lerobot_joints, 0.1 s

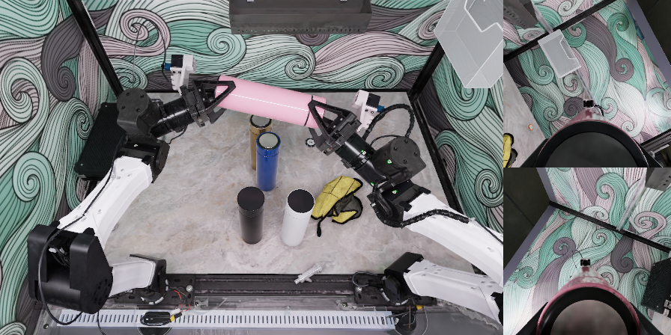R joints 36 59 36 41 -13 76, 266 -69 392, 63 72 30, 43 1 -90, 64. L joints -12 70 51 36 56 -78, 301 100 414, 35 -92 17, -48 -2 88, 65. Camera -176 46 858, 55 1 -83, 1 -100 -1
{"right_j1.pos": 36.4, "right_j2.pos": 59.5, "right_j3.pos": 35.7, "right_j4.pos": 41.0, "right_j5.pos": -13.1, "right_j6.pos": 75.5, "right_grip.pos": 65, "left_j1.pos": -11.8, "left_j2.pos": 69.9, "left_j3.pos": 51.3, "left_j4.pos": 36.4, "left_j5.pos": 56.0, "left_j6.pos": -78.3, "left_grip.pos": 66}

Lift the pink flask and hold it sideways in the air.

{"right_j1.pos": 36.8, "right_j2.pos": 59.5, "right_j3.pos": 35.9, "right_j4.pos": 39.9, "right_j5.pos": -12.5, "right_j6.pos": 75.1, "right_grip.pos": 90, "left_j1.pos": -11.8, "left_j2.pos": 70.1, "left_j3.pos": 50.8, "left_j4.pos": 36.8, "left_j5.pos": 56.0, "left_j6.pos": -79.0, "left_grip.pos": 48}
